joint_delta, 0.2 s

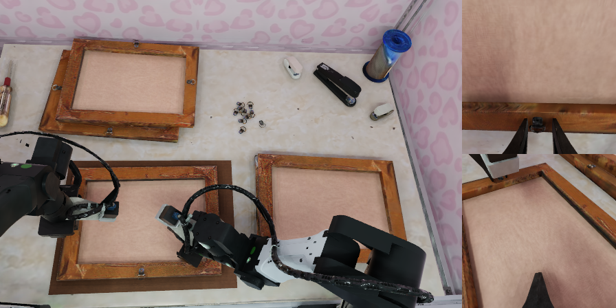R joints 62 103 33 35 2 -1, 202 59 38, 41 70 -58, 87 -49 2, 0. L joints -6 85 44 -48 1 83, 226 277 37, 1 -2 -100, -100 -2 -1, 27. Camera -8 11 863, 43 -10 -90, -4 -100 9

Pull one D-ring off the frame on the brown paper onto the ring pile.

R498508490462496501500 L496508489506486491487
